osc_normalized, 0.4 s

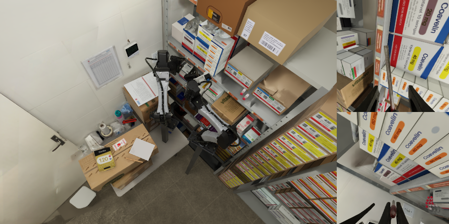R 223 87 450, 93 35 7, 25 -48 -84, 10. L 228 173 446, 88 -26 -39, 42 6 90, 44. Camera -493 -194 1407, 37 24 -90, 55 -84 0

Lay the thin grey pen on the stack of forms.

[-0.001, 0.002, -0.003, 0.000, 0.000, 0.000, 1.00, 0.071, -0.045, -0.064, -0.034, 0.074, -0.087, 0.07]
